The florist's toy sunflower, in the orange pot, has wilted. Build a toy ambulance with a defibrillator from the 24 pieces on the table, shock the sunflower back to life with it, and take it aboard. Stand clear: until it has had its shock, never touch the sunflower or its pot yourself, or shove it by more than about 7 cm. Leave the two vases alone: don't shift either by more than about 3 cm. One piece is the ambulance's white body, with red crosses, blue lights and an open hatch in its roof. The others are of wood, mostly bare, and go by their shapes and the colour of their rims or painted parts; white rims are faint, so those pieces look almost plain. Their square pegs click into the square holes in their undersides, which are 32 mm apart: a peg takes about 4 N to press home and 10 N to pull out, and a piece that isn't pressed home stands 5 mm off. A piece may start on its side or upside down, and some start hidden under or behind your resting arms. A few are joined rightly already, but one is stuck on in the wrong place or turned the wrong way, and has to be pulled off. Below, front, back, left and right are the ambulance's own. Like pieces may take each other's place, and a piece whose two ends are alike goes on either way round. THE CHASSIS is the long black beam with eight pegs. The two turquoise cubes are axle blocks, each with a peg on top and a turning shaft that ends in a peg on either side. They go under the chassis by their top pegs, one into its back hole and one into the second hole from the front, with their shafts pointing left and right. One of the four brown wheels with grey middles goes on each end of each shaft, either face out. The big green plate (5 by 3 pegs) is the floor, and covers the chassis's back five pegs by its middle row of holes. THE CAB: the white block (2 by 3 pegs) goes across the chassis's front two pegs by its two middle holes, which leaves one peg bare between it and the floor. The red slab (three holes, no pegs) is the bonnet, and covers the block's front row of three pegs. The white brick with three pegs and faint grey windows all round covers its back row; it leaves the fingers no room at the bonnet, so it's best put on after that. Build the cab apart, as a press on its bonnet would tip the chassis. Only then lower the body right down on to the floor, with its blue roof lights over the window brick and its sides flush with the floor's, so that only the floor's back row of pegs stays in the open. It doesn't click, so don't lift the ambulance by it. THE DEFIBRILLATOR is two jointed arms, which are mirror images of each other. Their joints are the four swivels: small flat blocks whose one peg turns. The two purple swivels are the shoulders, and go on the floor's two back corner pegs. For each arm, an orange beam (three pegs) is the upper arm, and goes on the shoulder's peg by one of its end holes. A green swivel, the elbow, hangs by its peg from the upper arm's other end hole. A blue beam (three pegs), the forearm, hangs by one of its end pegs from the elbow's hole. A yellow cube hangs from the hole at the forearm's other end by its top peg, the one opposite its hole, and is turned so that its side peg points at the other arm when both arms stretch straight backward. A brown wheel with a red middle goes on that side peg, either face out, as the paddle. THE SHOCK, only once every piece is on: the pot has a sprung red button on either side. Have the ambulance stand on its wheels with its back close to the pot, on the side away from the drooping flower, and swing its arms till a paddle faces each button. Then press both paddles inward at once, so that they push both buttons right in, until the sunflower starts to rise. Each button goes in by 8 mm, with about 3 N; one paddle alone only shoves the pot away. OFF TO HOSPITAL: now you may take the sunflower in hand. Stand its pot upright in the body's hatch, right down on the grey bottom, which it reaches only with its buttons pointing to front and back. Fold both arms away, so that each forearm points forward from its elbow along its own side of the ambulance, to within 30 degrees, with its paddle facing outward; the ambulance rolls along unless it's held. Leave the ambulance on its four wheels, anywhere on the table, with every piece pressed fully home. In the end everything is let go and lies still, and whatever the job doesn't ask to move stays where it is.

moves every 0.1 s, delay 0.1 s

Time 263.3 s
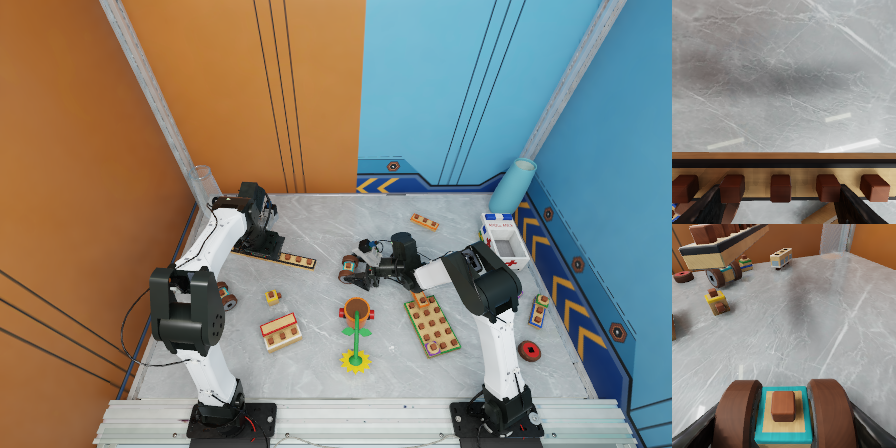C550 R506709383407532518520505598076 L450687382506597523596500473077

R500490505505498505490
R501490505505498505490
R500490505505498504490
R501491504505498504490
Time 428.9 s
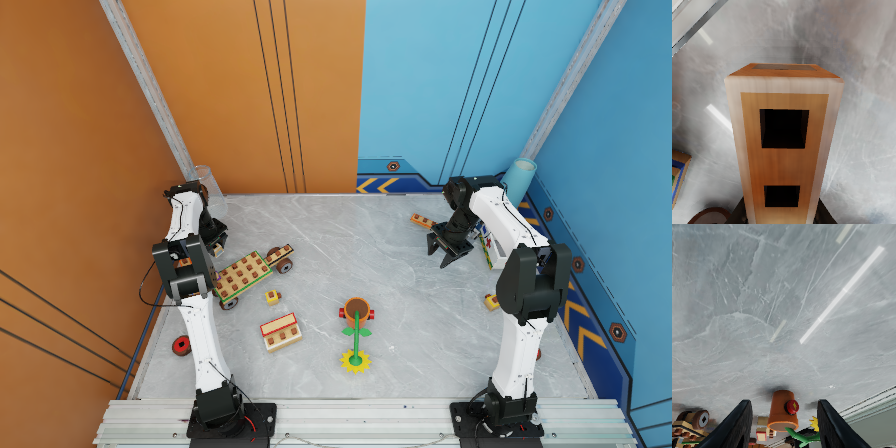C550 R568686374476596487550501413047 L405705398501600498560501580031

L526434464506505498490
L539443465510510496490
L555468477516516493490
L563485495523522491490
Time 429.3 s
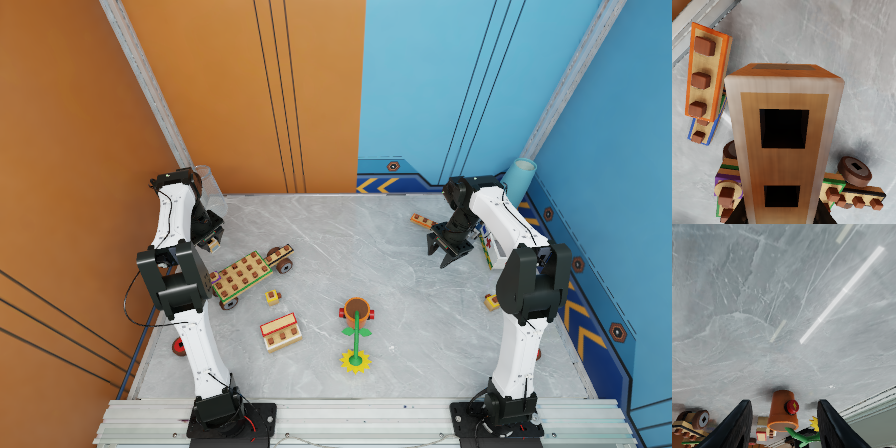C550 R568686374476596487550501413047 L413685387502600505564495577031

L567499510528525489490
L566501521532527489490
L566499527535528489490
L566495529537529489490
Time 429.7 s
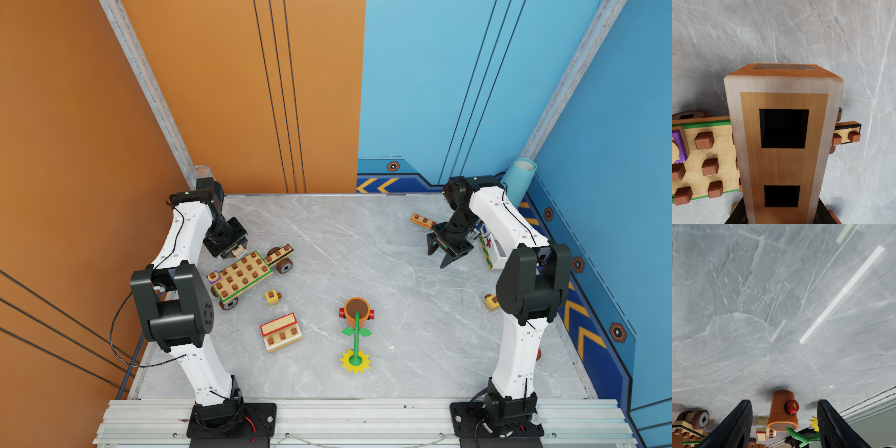C550 R568686374476596487550501413047 L437684383518595525579471554031

L567492529539530489490
L567489529539531488490
L567487528539531488490
L567485527539531488490
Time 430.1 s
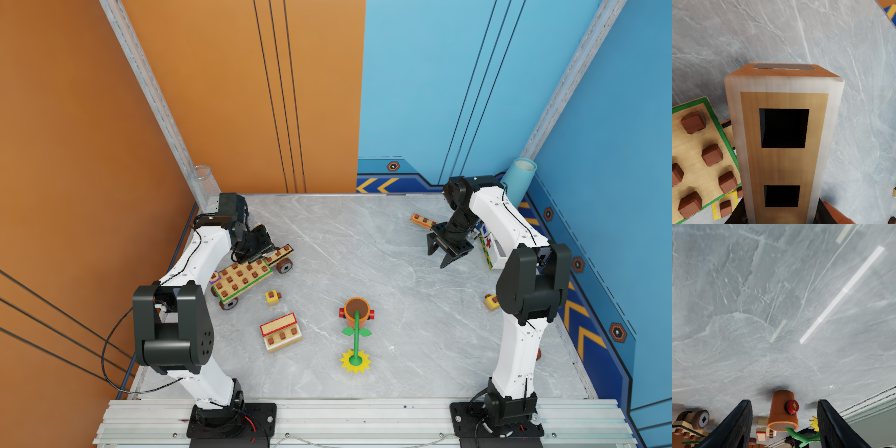C550 R568686374476596487550501413047 L458686385538582543585451519031

L567483525540531489490
L566480523540531489490
L566477521541531488490
L565478520541531488490
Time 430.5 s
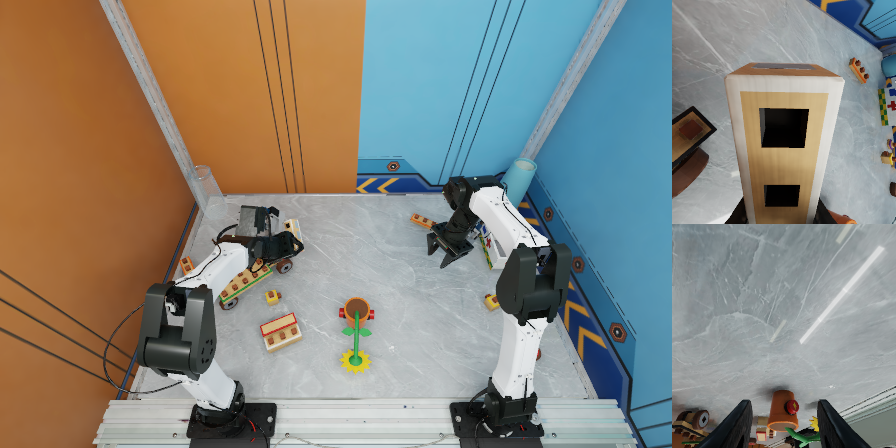C550 R568686374476596487550501413047 L478685388559564550579442480031

L567484518540532488490
L568489515540532489490
L569487512541533488490
L569484509543534487490
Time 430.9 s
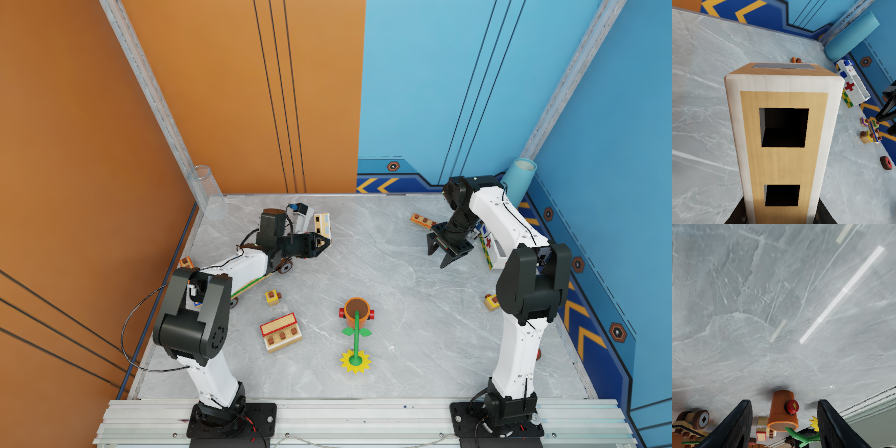C550 R568686374476596487550501413047 L498685392579543544561445443031

L568481508544534487490
L568474510546533485490
L568469508548533484490
L567471504548533484490
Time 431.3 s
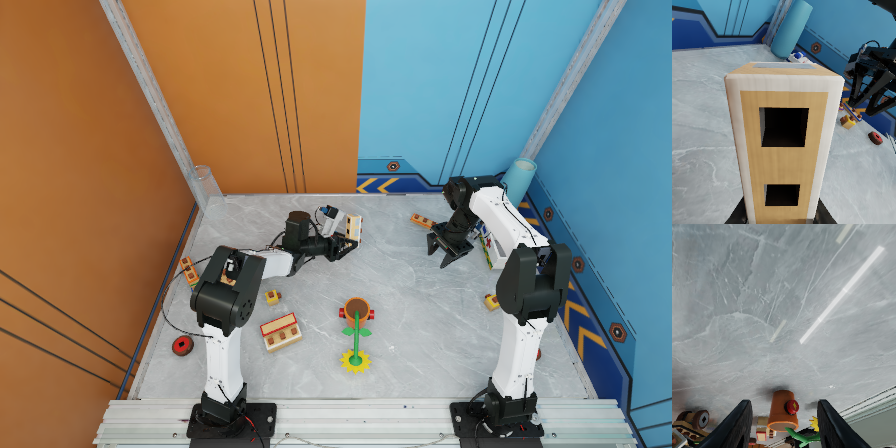C550 R568686374476596487550501413047 L517687394592525529537458417031

L556486500543529485490
L546500497537525487490
L525512495527517491490
L510516495519510494490
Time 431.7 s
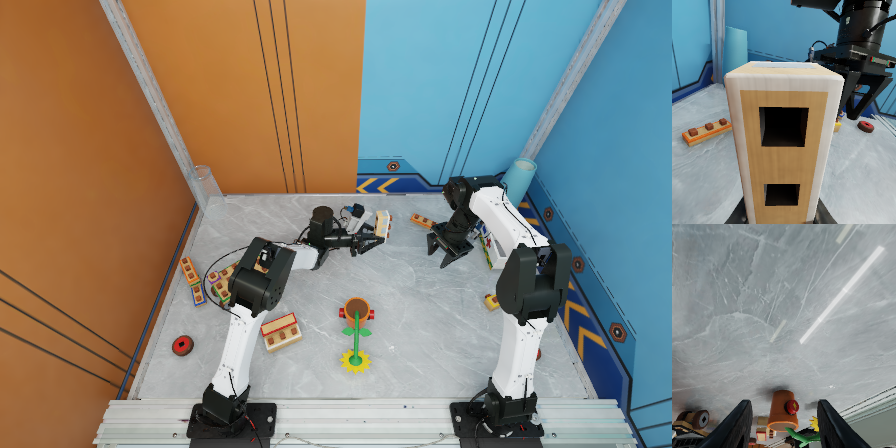C550 R568686374476596487550501413047 L537687395600506505506486401031

L500508496515506495490
L499500498513504495490
L499497499511503496490
L499498500510502497490
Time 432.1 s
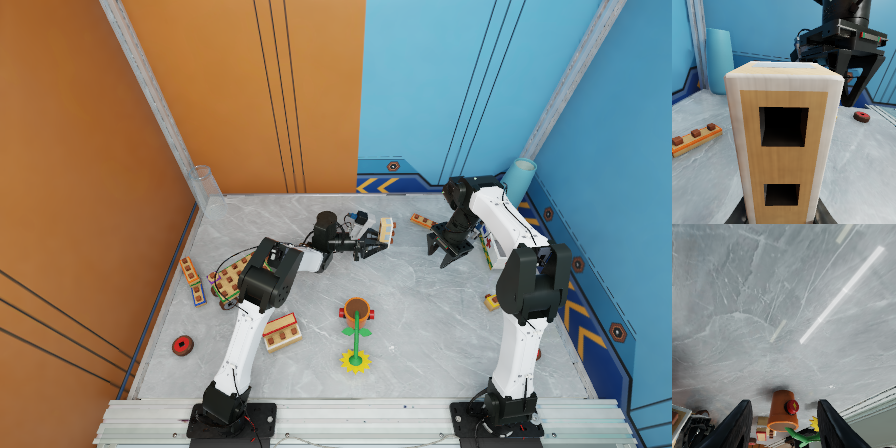C550 R568686374476596487550501413047 L538689394600504502502491400031

L499500500509501497490
L499500501508501497490
L499500501508501497490
L498501501508501497490
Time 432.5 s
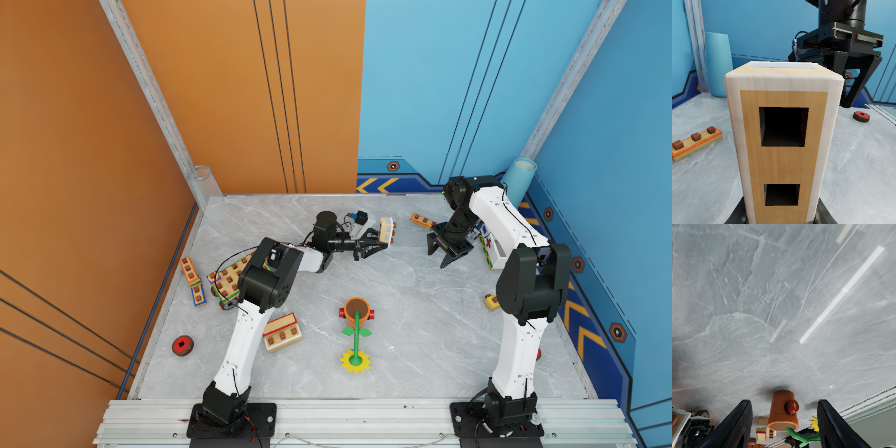C550 R568686374476596487550501413047 L538688394600504501502492400031

L499501501507501498490
L499501501507501498490
L499502501507501498490
R495497506498505505518 L498502501507501498490
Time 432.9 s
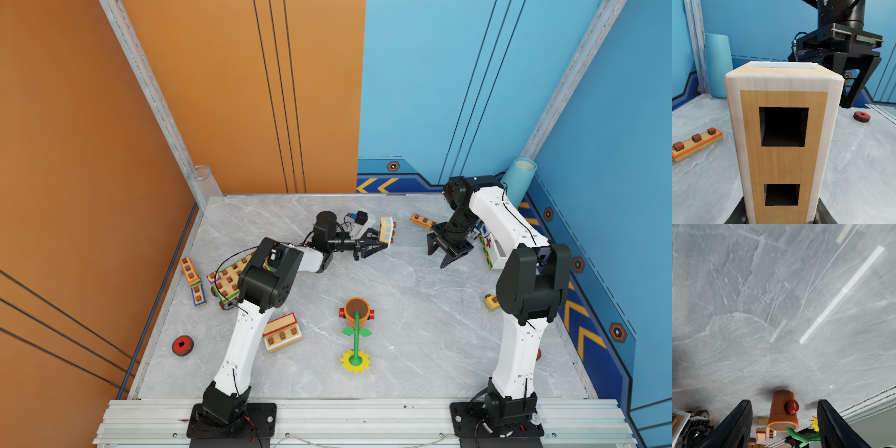C550 R568686374476596487550501413047 L538688394600503501502493400031

R489493512497509511518 L498502501507501498490
R480487521494516521510 L499502501507501498490
R474483525491521528500 L499502501507501498490
R471480527488525534500 L499502501506501498490
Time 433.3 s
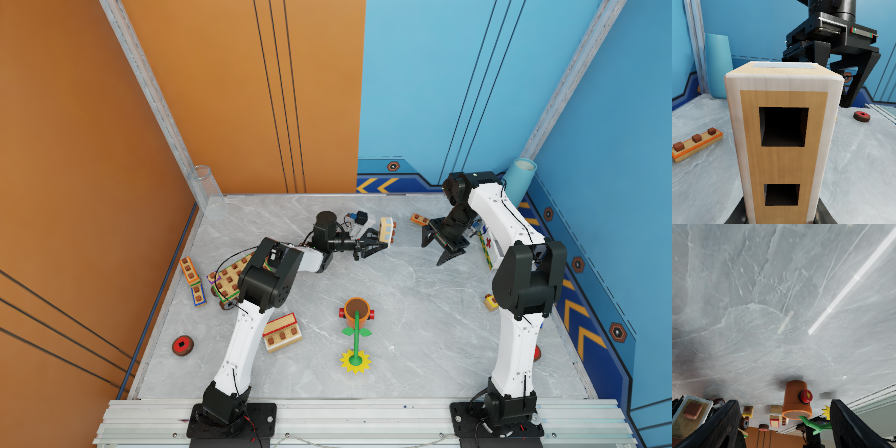C550 R564684379465593488543505410065 L538688394600503501502493400031

R467477527485526537500 L499502501506501498490
R463474528483525539500 L498502501506501498490
R461471530483523541500 L499502501506501498490
R460476525484519537500 L499502501506501498490
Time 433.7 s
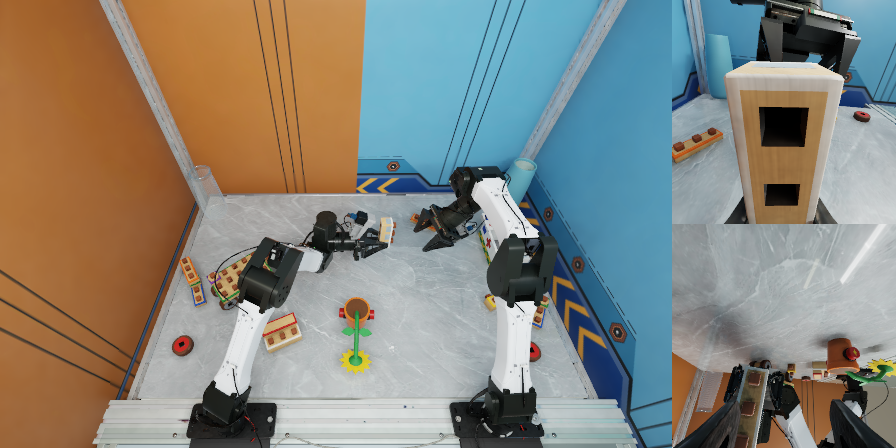C550 R556680389435576491519505402065 L538688394600503501502493400031

R460481520485516532500 L499502501506501498490
R466487515491511523500 L498502501506501498490
R473493510495507515500 L498502501506501498490
R480495505498504510500 L499502501506501498490
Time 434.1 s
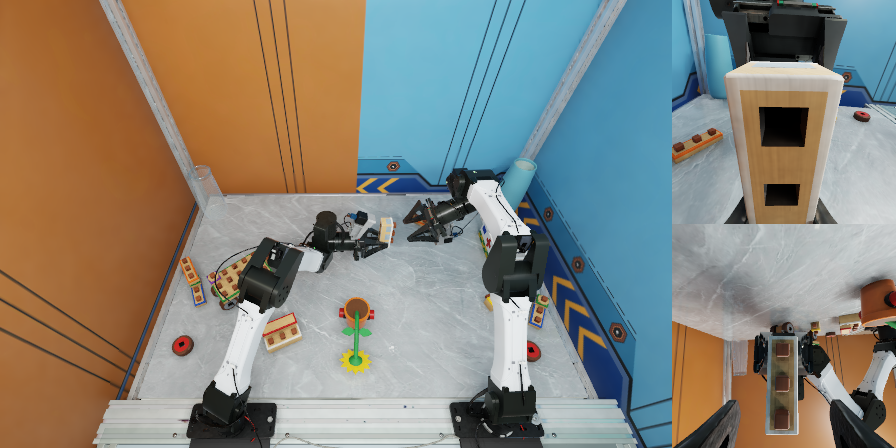C550 R546678394417555494503493400065 L538688394600503501501493400031

R487491504500502507500 L499501501506501498490
R493487504502502506500 L499501501506501498490
R496485503503501506500 L499501501506500498490
R496485503503501505500 L499501501506500498490
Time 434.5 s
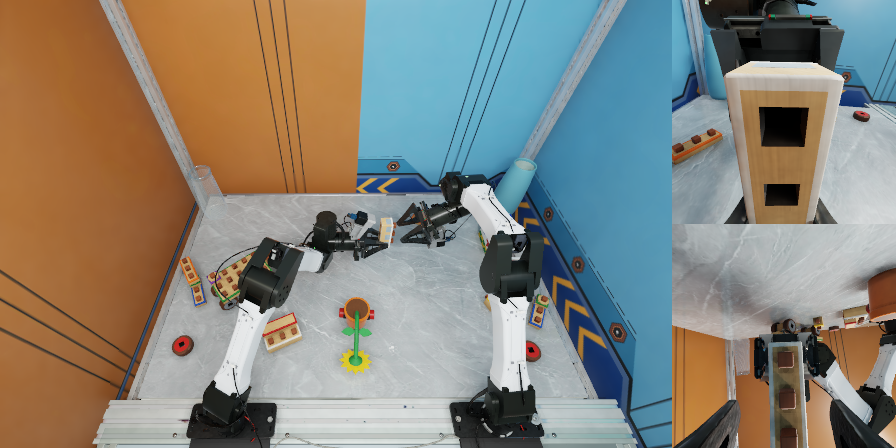C550 R544680395416554494501491400065 L538688394600503501501494400031

R497486501503500505500 L499502501505500498490
R497486501502500505500 L498502501505500498490
R497486501502500505500 L498503501505500498490
R497486501502500505500 L499503501504500499490
